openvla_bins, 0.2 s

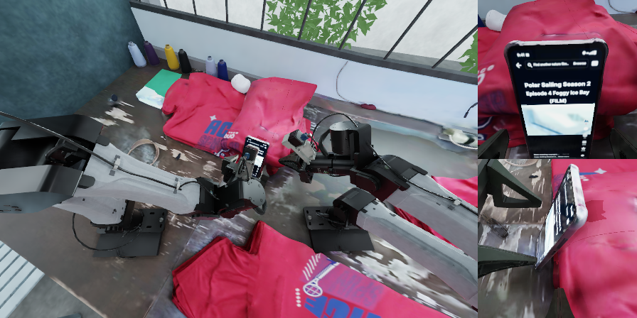R 135 7 507, -75 -3 66, 42 -79 44, 0. L 37 14 526, 38 -56 73, 91 38 -17, 92. Camera 563, 1 -49 -87

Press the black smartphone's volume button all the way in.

128 128 128 128 128 128 0 128 128 129 128 128 128 255
